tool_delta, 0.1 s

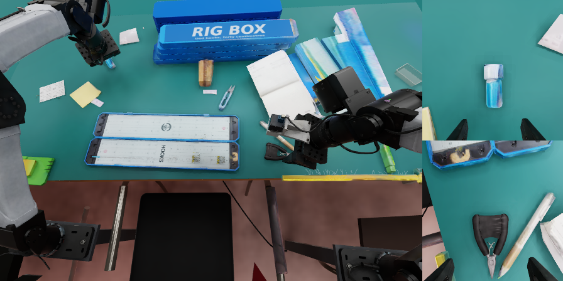R 178 503 195, -39 91 11, 25 -1 97, 75. L -379 505 530, -27 87 41, 83 0 55, 54. Camera 568, -4 92 40, 100 5 0

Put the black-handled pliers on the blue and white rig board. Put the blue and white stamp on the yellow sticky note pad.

R503497501502500499499 L500500501502501500499
